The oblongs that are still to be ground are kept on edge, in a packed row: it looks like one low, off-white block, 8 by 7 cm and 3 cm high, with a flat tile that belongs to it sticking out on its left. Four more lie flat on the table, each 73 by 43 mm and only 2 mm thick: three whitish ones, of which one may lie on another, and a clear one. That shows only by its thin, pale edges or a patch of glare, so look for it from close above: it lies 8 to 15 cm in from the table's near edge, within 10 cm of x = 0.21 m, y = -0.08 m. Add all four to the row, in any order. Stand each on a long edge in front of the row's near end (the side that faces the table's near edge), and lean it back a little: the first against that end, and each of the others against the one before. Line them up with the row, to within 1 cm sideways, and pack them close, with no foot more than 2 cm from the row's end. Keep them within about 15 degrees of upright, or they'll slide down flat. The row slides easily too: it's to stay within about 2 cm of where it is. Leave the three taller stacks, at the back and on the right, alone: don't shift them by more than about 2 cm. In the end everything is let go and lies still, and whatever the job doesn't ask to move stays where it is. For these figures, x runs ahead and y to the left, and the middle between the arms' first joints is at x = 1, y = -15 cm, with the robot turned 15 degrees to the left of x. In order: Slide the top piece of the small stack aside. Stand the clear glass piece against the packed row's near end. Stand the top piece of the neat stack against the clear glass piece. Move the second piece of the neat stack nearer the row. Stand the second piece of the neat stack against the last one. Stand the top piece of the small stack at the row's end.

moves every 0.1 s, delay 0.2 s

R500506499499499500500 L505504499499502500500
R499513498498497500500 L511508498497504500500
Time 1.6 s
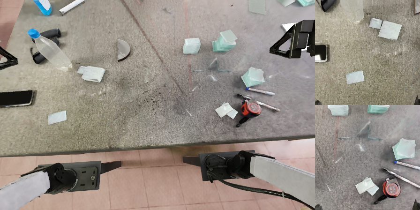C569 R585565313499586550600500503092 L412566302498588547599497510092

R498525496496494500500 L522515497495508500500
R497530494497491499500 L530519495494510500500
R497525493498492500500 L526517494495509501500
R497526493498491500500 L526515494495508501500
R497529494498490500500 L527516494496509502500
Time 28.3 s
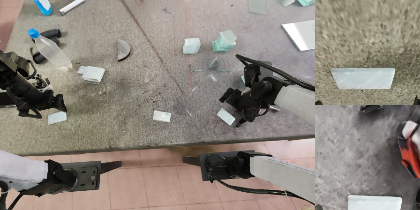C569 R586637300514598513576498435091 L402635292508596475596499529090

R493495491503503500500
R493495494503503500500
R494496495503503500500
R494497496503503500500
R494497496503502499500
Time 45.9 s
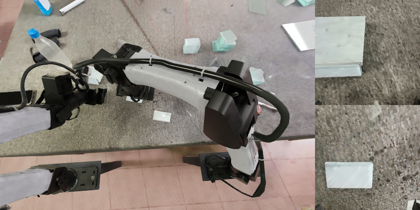C569 R491630311508598519599495485091 L441637321516575565598497480091

R532479499502501504500 L511483507497496503500
R535481496502501504500 L513487502493496503500
R543480493501501503500 L519486502492497503500
R532481498502501504500 L513489505495497502500
R531482497502501504500 L513494503493496502500
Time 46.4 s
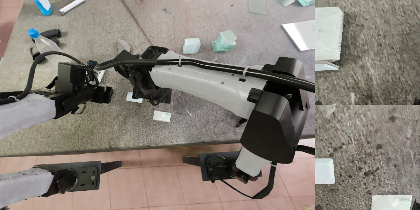C569 R506627307509598519599494484091 L449634320512584553598498480091

R535485494501501504500 L514497500490496503500
R543484492501501503500 L520495500489497503500
R531484496501501504500 L514494503494497502500
R530485495502500504500 L514494503493497502500
R534488492501500504500 L515496500490497503500
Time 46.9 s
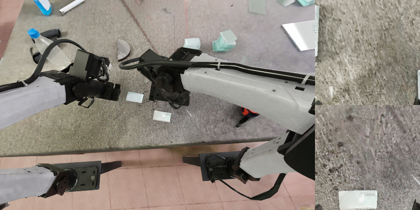C569 R520624305508598519599495484091 L457632319509591540598498481091

R543487490500500503500 L521496500489498503500
R530487494501500504500 L515496502493498502500
R530488493501500504500 L515496502493497502500
R535491489500500503500 L517497500490497502500
R542490489500500503500 L523497499488498502500
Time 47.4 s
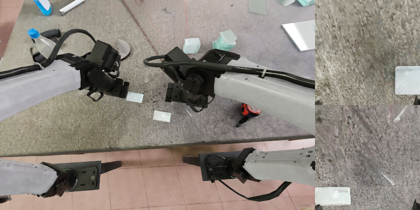C569 R533621302508598520599495484091 L463631317505597525598499482091

R530489492500500503500 L517498500492498501500
R531491490 L518498500492498500500
R535493487 L520497498489498501500
R542492485 L525498497487499501500
R530492489500498503500 L520500498491499500500
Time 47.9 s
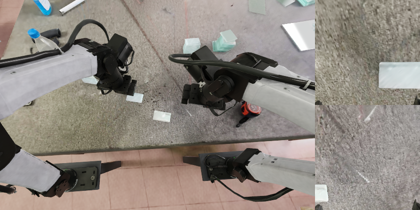C569 R548619299508598520598496482091 L470630317500600509599502483091

R529493489500497503500 L517503499490499499500
R533495486499498503500 L514504497488498500500
R537494485500498503500 L516506498487499500500
R527494488500497503500 L514506497490499500500
R521495489500496502500 L511507498491499499500
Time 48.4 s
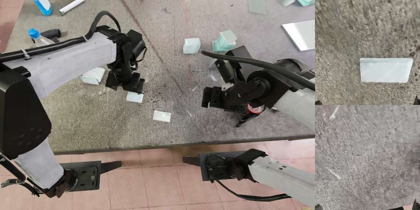C569 R563616296507598520598497481091 L477631316497600492599502484091

R518497489499497502500 L507507498491499499500
R518498489499498503500 L505508499492499500500
R515498491500498503500 L503508499493499500500
R511498492500498503500 L503507499494500500500
R508498492500498503500 L502505499495500499500
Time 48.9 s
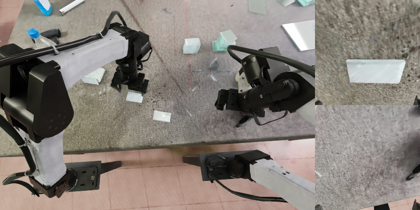C569 R572615294507598520598497482091 L480633315495598482599502484091

R505499493500499503500 L502505499496500499500
R505499493500499503500 L501505498495500499500
R506499492500500503500 L500506499495500500500
R507498492500500503500 L500507499494500500500
R505499493500500503500 L500506499495500500500
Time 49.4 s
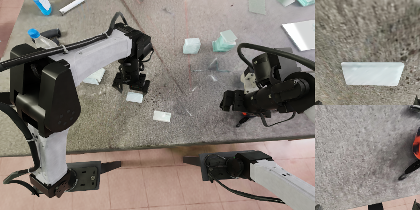C569 R576614293507598520599496484091 L480635315495597477599501484091

R502499494500500503500 L500504499496500499500
R499499494501500503500 L499502500
R498499494501500503500
R498499495501501503500 L498502500
R498500495500501503500 L498503499
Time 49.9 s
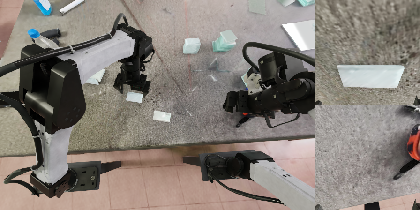C569 R577614292507598520599496484091 L481635315495597475599501484091

R498500495500501503500 L498503499
R498500495500501504500 L498503499
R498500495500501504500 L497503499
R498500495500501503500 L497503499
R498500495500501503500 L497503499
R498500495500501503500 L497503499
R498500495500501503500 L497503499
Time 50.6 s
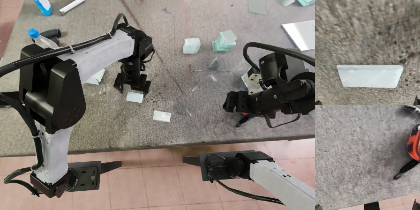C569 R577614292507598520599496485091 L481635315495597475599501484091

R498500495500501503500 L497503500
R498500495500501503500 L498502500
R498500495500501503500
R498500495500501504500
R499500496501501503500
R499500498
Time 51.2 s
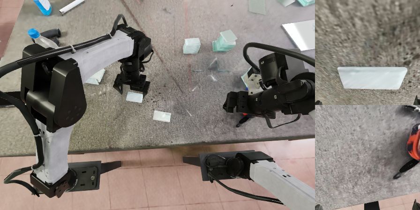C569 R577614291506598519599497484091 L480636315495596473599501484091

R499500498
hold
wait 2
L500508496499500501500
L501515493499500502500
L501515492
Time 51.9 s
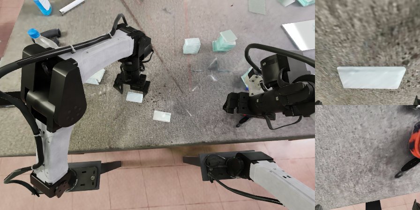C569 R577614291505598520599498484091 L481636315495596473599500484091

L500518491498500502500
L500519492498500502500
L500520492498499502500
L500520490497499503500
L499518489497499503500
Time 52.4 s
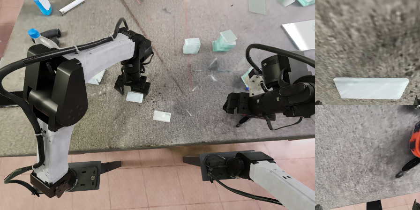C569 R577614291504598520599499484091 L481641315495596473599500484091

L499517489497500503500
L498517489497500503500
L498520488497500503500
L498522487496500503500
L497523487496500503500
L497523487496500504500
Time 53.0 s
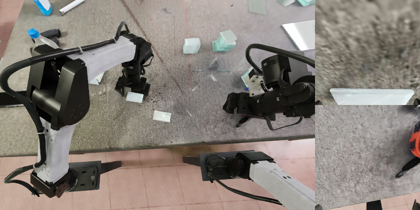C569 R577614291504598520599499484091 L481642315495596472599500485091

L497522487496500504500
L498522487497500504500
L498522487497501504500
L498522487497501504500
L498522487496501504500
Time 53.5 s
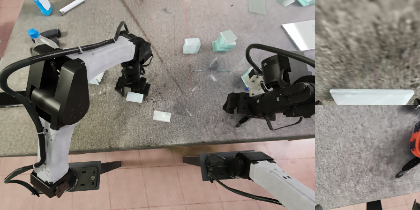C569 R577614291504598520599499484091 L481642315496596472599500485091

L498522487496500504500
L498522487496500504500
L498522487496500504494
L498523487496500503494
L497523487496500504489
L496523487496501505489
L495522488497501505489
L495522487496501505489
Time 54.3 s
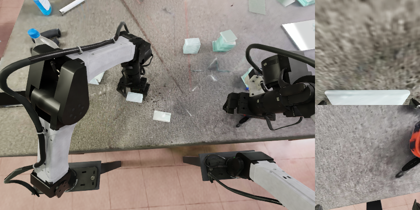C569 R577614291504598520599499484091 L481643315498596471599498486077

L495516487496501505489
L495511487496501505489
L494499487497501505494
L494487489498501505494
L489480492503501503494
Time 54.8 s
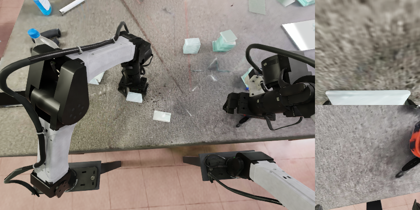C569 R577614291504598520599499484091 L481642314498596471599498486072

L487474500511501501504
L479474503520501499500
L472474505525501498500
L463479504526501498500
L458486503526501500500
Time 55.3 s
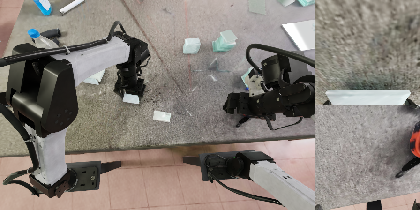C569 R577614291504598520599499484091 L476637313500599486599498485072

L457490501526501500500
L458490500525501501500
L458490500525501501500
L459491500526501500500
L459492498525501500500
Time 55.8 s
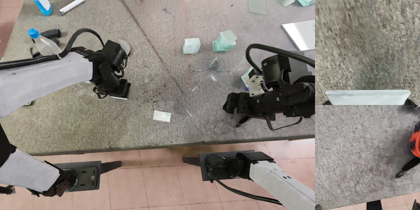C569 R577614291504598520599499484091 L463635316506598519599496485072

L460493497524501501500
L461494497524502501500
L462495497524502501500
L463496495523502500500
L466497494523503499500
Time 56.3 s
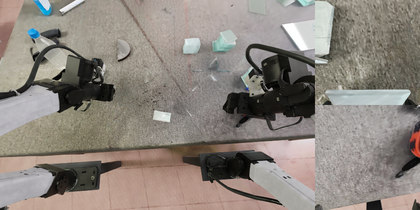C569 R577614291504598520599499484091 L447632319510583555599498486072

L470498493522504498500
L474499492521505498500
L480501492518505498500
L484503493516506497500
L491510494512506497500
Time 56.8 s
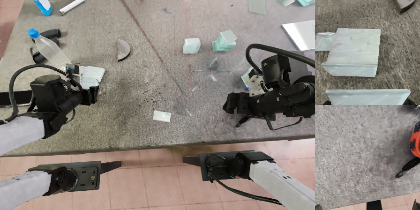C569 R577614291504598520599499484091 L432629322511557581599500487072

L496515494509505497500
L503518497507505497500
L505520501505504497500
L507519502501503498500
L507514503
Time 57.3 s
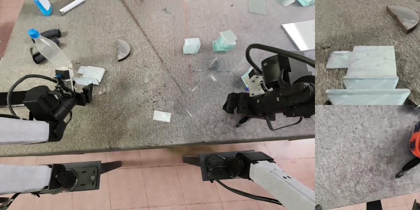C569 R577614291504598520599499484091 L428632325515540590599500483072

L505503507
L504496511504501499500
L505496510504501499500
L506496509503501499500
L506496507
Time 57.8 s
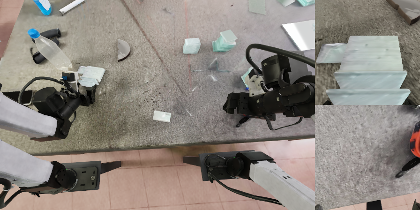C569 R577614291504598520599499484091 L428638327516543589598499483072

L506495506
L505497506
L505497505
L504497503
L504497501
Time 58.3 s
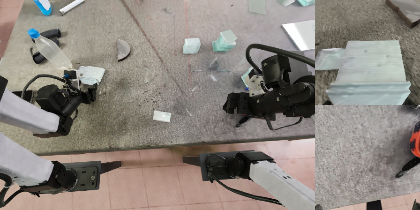C569 R577614291504598520599499484091 L429638330517541589598499482072

L504497500
L504497500
L504497500
L504497500
L503497499
L501497499
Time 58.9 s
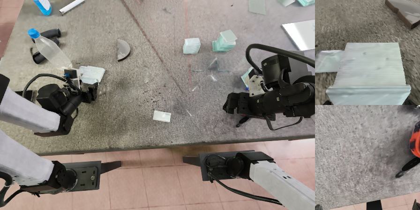C569 R577614291504598520599499484091 L429638331518541589598498481072

L500498499
L500498499
L500498499
L500498499
L500498499
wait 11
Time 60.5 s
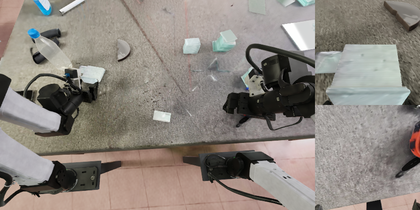C569 R577614291504598520599499484091 L430638331518541590598498482072

hold
hold
L500498499500500500520
L500498499500500500520
L499495495498500501511
L499494490496500501500
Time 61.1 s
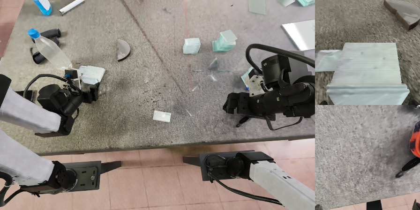C569 R577614291504598520599499484091 L430638330518540590598498482091

L505491485492500502500
L511490482490500503500
L523488483488500504500
L529490484487499505500
L522491492490497504500
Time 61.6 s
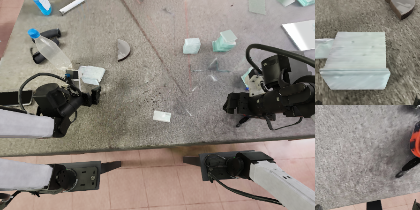C569 R577614291504598520599499484091 L435636322519555582598497480091

L521486500492496504500
L525485502491495504500
L528484502492496503500
L529483502492494503500
L531485500490494503500
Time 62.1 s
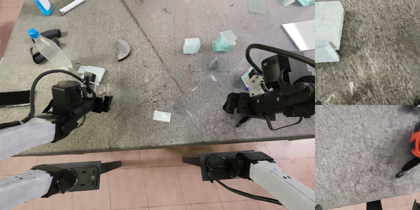C569 R577614291504598520599499484091 L450637313516575565597499477091

L530485501491494502500
L531485502491494501500
L534490499488494502500
L533493498488495502500
L535493498489495501500
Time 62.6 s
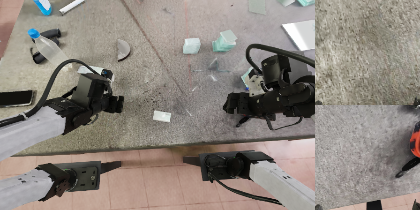C569 R577614291504598520599499484091 L462634309511586550598500478091

L537493497487495502500
L536494497488495502500
L538494497488495501500
L539495494486495501500
L539497494487496501500
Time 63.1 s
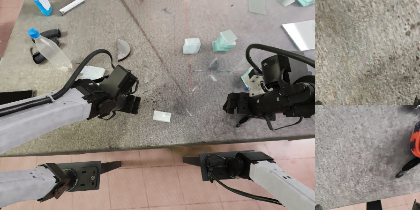C569 R577614291504598520599499484091 L476632304505595532598502480091

L542498492486497500500
L544498489484497500500
L542498490484497499500
L543499489484497499500
L542500488483497500500
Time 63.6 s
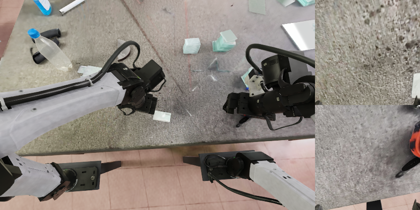C569 R577614291504598520599499484091 L493630299499599511598503481091

L542501488484498500500
L537506489484498500500
L530508491484498500500
L525510492485498500500
L520510493488498499500
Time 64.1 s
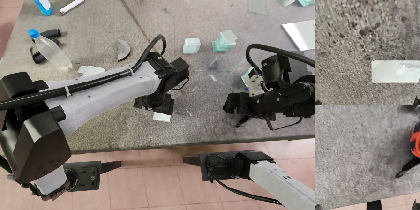C569 R577614291504598520599499484091 L505629295496600494598503482091

L516510494489498499500
L512510495490499500500
L510512496491499500500
L508513497491499501500
L506511497492499501500
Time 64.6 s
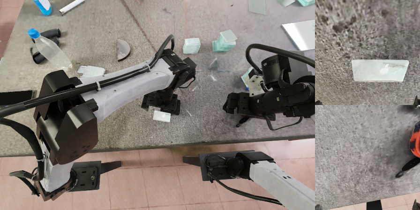C569 R577614291504598520599499484091 L510632294496598483599501483091

L505511499493499500500
L503511499493500500500
L503509499494500500500
L502507499495500500500
L502505500496500500500
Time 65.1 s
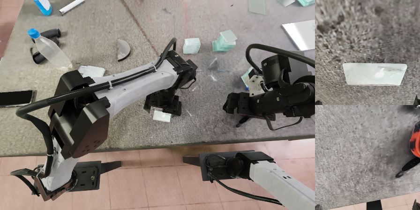C569 R577614291504598520599499484091 L511635293495597477599501484091

L501505500497500500500
L501505501497500500500
L501505501497500500500
L501505501497500500500
L501505500497500500500
L501505501497500500500
L501505501497500500500
L501505501497500500500
L501505501497500500500
L501505501497500500500
L500505501
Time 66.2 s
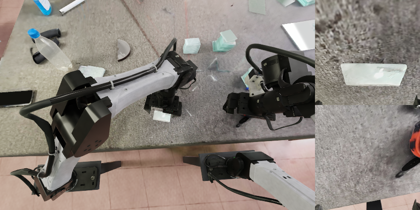C569 R577614291504598520599499484091 L511635293495597476599501484091

L500504501
L500501501
hold
hold
hold
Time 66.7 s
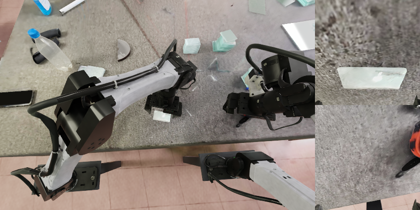C569 R577614291504598520599499484091 L512636292495596474599501483091

hold
hold
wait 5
L503505500500501500500
L506510501
L506514501500502500500
